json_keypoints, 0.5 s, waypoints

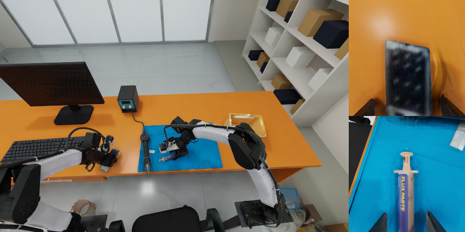R 304 -18 24, -14 47 -87, 96 26 -1, 43. L 317 330 15, 34 -14 -93, -38 -92 0, 73. Camera -78 -3 806, 64 -4 -76, -8 -100 -1
{"right": {"points": [321.4, -74.3, 128.2, 274.1, -26.3, 24.0, 334.8, -9.6, 23.2]}, "left": {"points": [276.3, 346.9, 126.5, 299.7, 287.6, 14.7, 334.9, 373.3, 15.1]}}

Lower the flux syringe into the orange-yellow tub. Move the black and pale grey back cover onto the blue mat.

{"right": {"points": [321.0, -74.5, 121.1, 273.1, -26.6, 17.0, 334.7, -9.7, 16.1]}, "left": {"points": [277.0, 346.9, 124.6, 299.8, 287.0, 12.9, 334.8, 373.8, 12.6]}}
